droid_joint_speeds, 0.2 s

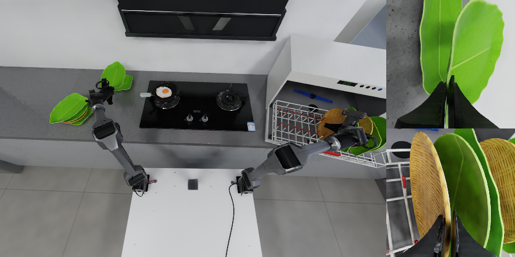R joints -74 94 -95 26 53 -54, 202 -706 204, 52 -56 -64, -53 -80 28, 5. L joints 32 115 -93 -61 30 -20, 524 519 99, 86 6 -50, 50 1 86, 4. Camera -177 6 865, 48 0 -88, 1 -100 1

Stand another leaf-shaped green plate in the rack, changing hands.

[0.00, 0.00, 0.00, 0.00, 0.00, 0.00, 1.00, 0.00, 0.00, -0.01, 0.02, 0.01, -0.03, 1.00]
